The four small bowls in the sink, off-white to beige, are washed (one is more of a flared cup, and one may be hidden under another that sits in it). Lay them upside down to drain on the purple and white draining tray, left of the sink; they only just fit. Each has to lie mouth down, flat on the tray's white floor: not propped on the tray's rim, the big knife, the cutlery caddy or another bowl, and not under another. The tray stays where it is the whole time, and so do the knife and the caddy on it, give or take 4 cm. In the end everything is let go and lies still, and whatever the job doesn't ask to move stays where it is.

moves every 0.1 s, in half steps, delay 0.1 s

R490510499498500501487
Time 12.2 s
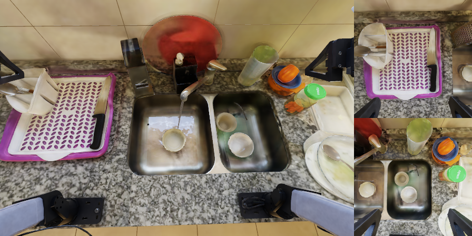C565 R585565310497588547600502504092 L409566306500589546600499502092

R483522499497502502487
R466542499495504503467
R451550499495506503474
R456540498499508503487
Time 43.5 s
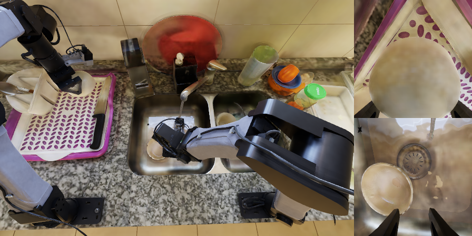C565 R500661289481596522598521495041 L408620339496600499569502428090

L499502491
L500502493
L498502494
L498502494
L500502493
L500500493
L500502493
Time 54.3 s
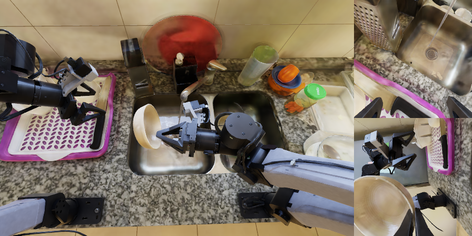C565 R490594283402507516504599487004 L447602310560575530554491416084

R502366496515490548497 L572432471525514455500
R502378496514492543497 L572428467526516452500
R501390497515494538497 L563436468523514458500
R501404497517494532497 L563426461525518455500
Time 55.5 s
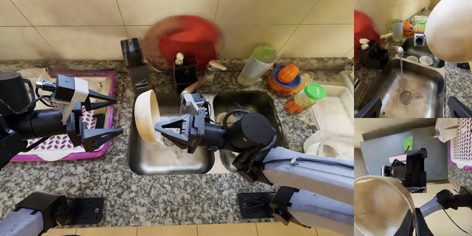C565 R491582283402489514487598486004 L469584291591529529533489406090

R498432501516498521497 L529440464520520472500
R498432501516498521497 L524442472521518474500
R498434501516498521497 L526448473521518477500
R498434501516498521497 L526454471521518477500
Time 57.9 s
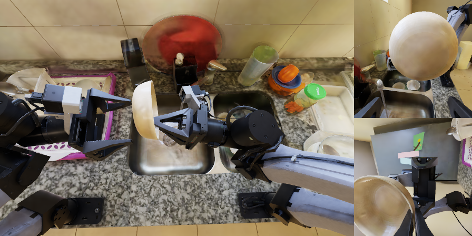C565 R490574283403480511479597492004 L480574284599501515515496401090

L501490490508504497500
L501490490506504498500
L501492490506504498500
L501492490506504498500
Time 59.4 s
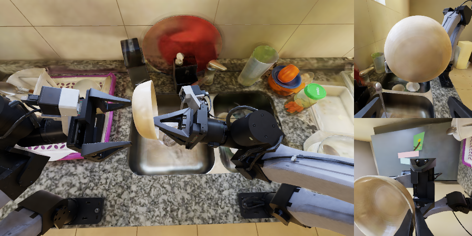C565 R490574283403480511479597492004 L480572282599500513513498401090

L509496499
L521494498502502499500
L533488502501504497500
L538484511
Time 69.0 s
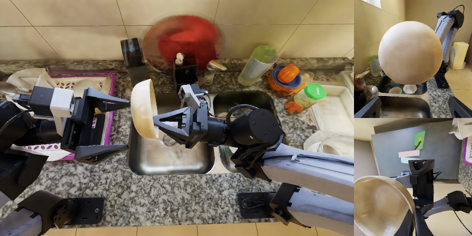C565 R490573283403479510478597492004 L481571280600498508508498400091

R500496500 L545488521505490497500
R500494500 L537476523508488494500
R500494500 L527460523513488494500
R500494500 L523448521514490493500
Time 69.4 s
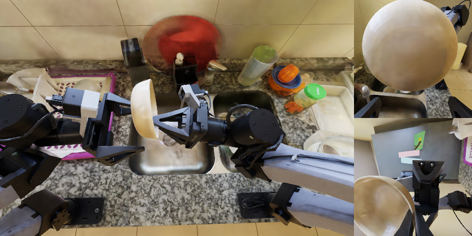C565 R490573283403479510478597492004 L487574281600500508508492401091

R500494500 L516438516514492493500
R500496500 L511438512511494495500
R500496500 L507440510508494497500
R500494500 L504442507505496497500
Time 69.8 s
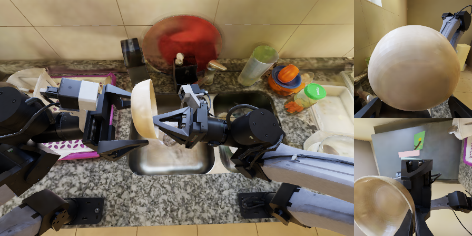C565 R490573283403479510478597492004 L489568282599498510510496401091

R500494500 L504452502505496497500
R500496500 L502450503507496496500
R499496498 L502444503508496494500
R499496498 L501438502510496493500
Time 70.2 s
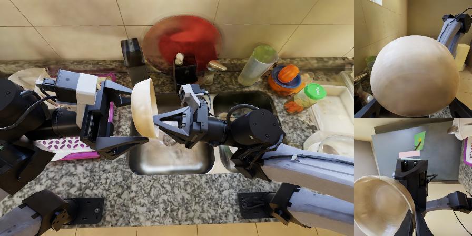C565 R490572284403479511478597492004 L489566283599500510510494401091

R501496497 L499438503512496492500
R499498496 L499434503513496491500
R499498496 L499430503515496490500
R499500496 L499424503516496492500
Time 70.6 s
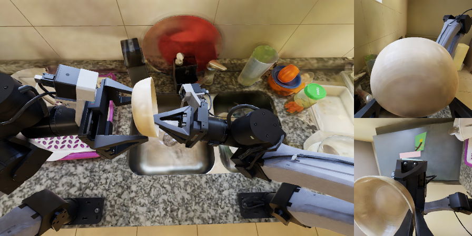C565 R490572284403478512477597492004 L489565283600502510510492401091

R498502497 L498426501518496491500
R497504495 L498430501517494489500
R497506495 L498434501518494488500
R497506495 L498434501518494488480
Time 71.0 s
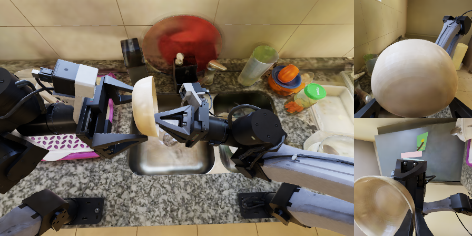C565 R491571284403477512476597493004 L490564283600503509510490401092

R498506497 L499436503518494488480
R498508497 L499436503518494488481
R497508495 L499436503518494488481
R497508495 L498436504518494488481
R497508495 L498436504518494488490
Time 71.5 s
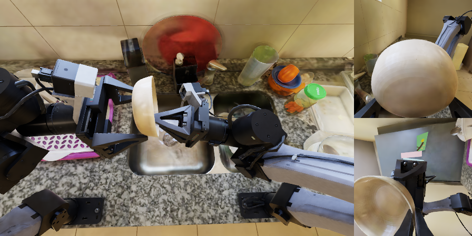C565 R491571284403477512476597493004 L490564283600503509510490401091

R497508495 L498438504518494488490
R497508495 L498438504518494488490
R498508497 L498438501518494488490
R498510497 L498440501518494488490
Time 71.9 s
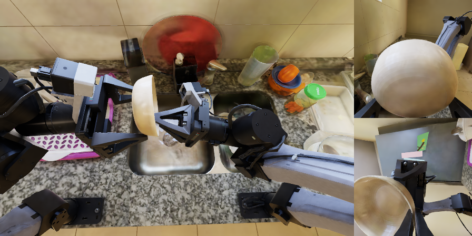C565 R491570284404476512475597493004 L490563283600503509510490401091

R498514497497496495497 L497444502518494488490
R497516495497496495497 L497446502518494488490
R497516495497496495497 L497446502518496488490
R499508498498498497538 L498472501508498494490
R500500500500500500538 L500500500500500500490
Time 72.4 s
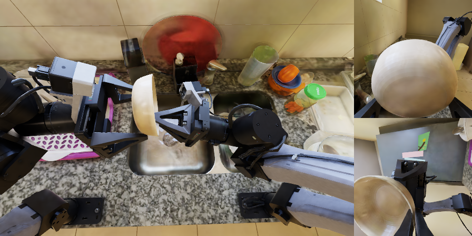C565 R491570284404476511475597494011 L490562283599503510510491401091

R500500500500500500524 L501504497
L502516499
R506500501 L496516498
R513502501 L489516498
R526510499504500492500 L473520496491498508490
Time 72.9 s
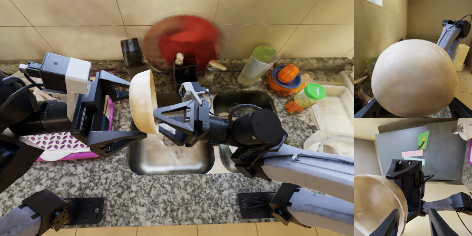C565 R490570284403476511475597493041 L489560283599501511511493401091

R539516501508498487500 L459526496490494514490
R545526499515496476500 L449542495482490524490
R545538496519492468500 L447552497478488532490
R542564498520488458500 L447570499471486539490
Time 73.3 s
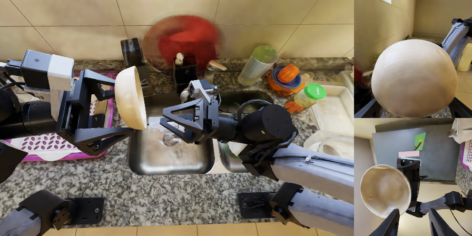C565 R496572285402482510482598498041 L482560285598506520520492402091

R540586500520486451500 L447588499467486544490
R537600502520484451500 L448602501465486545490
R535596503521482452500 L448608501463486546490
R526566499520484465500 L461594499468490535490
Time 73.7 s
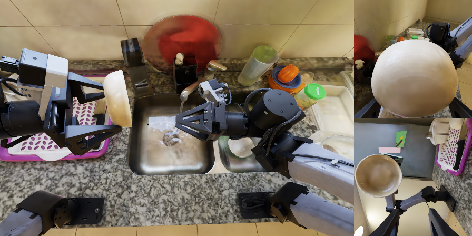C565 R503584287400504506504600507041 L474567287592526529533488406091

R528564498519484468500 L461586495470492534490
R532572501520484465500 L457586497471490536490
R529566504516486470500 L462568497477492530490
R534574504515486468500 L459568496475494531490
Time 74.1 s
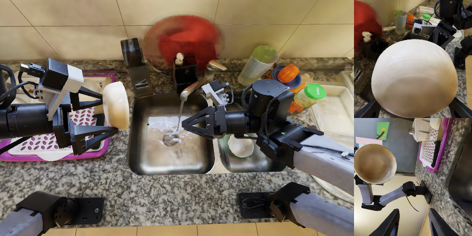C565 R508594289402521502521596518041 L467577289583545533544483412091

R539580501516484466500 L453570495473494532490
R537568502513484470500 L458564494476494528490
R543568503515482468500 L453564490474494529490
R548574504516482466500 L447564489472494530490
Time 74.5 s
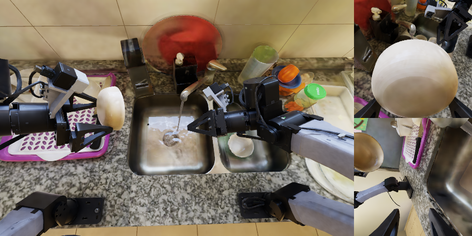C565 R513605291407535498534590526041 L460585291573560534552484416091

R547566502512484468500 L453556490473496528490
R553568501513482465500 L448556487471496529490
R560568501512480463500 L444556484471496529490
R556560501511482466500 L448552484472496526490
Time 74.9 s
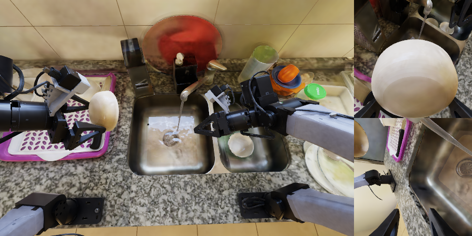C565 R520615293413549495545582536041 L452591293560573533560486421091

R564560498509482467500 L445552482470496527490
R570558497510480465500 L441552479468496528490
R568554501507480467500 L443548480472496526490
R572552500507478467500 L440550478469496525490
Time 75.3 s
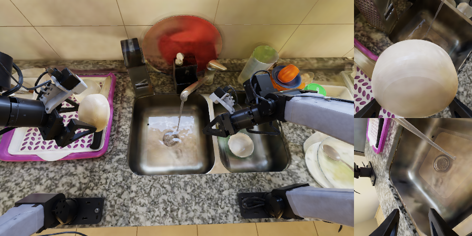C565 R529623296422563495554571546041 L442597295546584530567490427091

R577552500504476466500 L437550477467496527490
R575548498502478467500 L440548478468496524490
R579546496502476467500 L438548476466496525490
R582546493501476466500 L439548473466496525490
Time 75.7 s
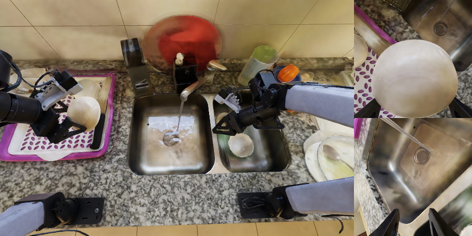C565 R540631300433574493559559555041 L431602297531592525572494431091

R583544495500476467500 L442546474466496525490
R584544497498476468500 L443548473466496525490
R586542496497474466500 L445552472463496524490
R585540494496474469500 L450550471465496523490
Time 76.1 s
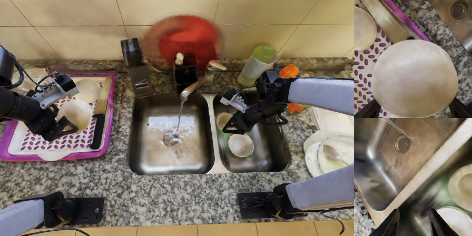C565 R551638304446584493562545564041 L422607297516597517576499435091

R587540493495474467500 L455552472465494523490
R587542493494472466500 L460550472465494523490
R580540490493474468500 L466546474468494521490
R575540491492474469500 L477540477472494516490
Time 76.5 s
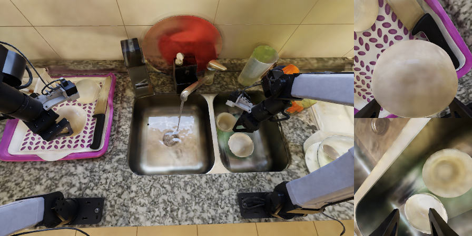C565 R564644307460591491560533573041 L414613297502600506578502438091

R570538490493476471500 L486532478479496512490
R563536494494476473500 L494528477479496509490
R549528494494482477500 L501526476481498503490
R543526496496484479500 L504524473481500501490
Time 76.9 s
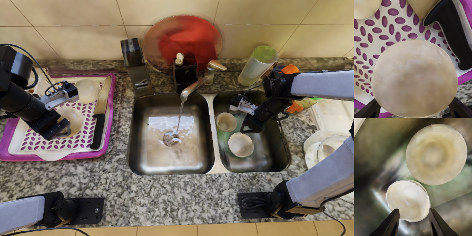C565 R573649308473596488555525580041 L411616297495600503580506440091

R537524495495484482500 L506522472482500498490
R533524492495486482500 L508520473482500498490
R529522490493488483500 L510520472482500498490
R527520490493490486500 L510520472482500498490
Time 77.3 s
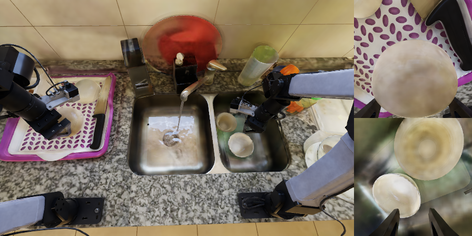C565 R577653310482598489551519584041 L410616297494600502580506441091

R522518486491492487500 L510520472482500495490
R518518483491492487500 L510520472482500495490
R518520483491490487500 L510520472482502495490
R514520481489492488500 L510520472482502495490
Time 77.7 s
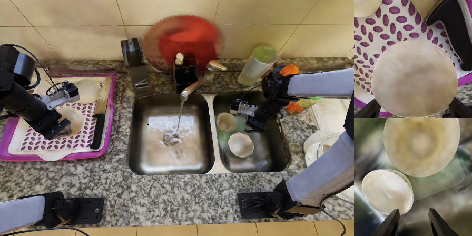C565 R580654311488599490549514586041 L410616297493600502580507441091

R511516476489494491500 L510520472482502495490
R507512474488496493500 L510520472482502495490
R504508473488496496500 L510520472482502495490
R503508472488498496500 L510518472483500497490
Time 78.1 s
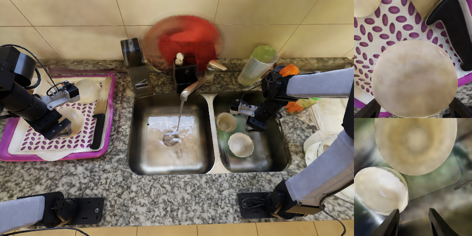C565 R581655312491599491547512587041 L410617297493600501580506441091

R502508470486498497500 L508512473486500497490
R502508470486498497500 L507510474489500498490
R502508470486498497500 L507508474489500498490
R502508470486498497500 L507508474489500498490
R502508470486498497500 L507508474489500498490
R502508470486498497500 L507508474489500498490
R500508471486500497500 L505508475489500498490
